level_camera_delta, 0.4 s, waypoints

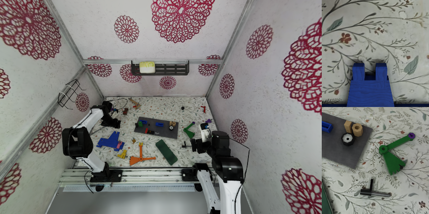R 217 603 261, -13 69 71, 98 0 19, 86. L -377 780 443, 1 100 7, 98 1 -20, 82. Camera 887, 0 77 64, 100 0 0

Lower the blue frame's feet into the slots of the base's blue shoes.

R500495499502499500500 L491509502491498502499
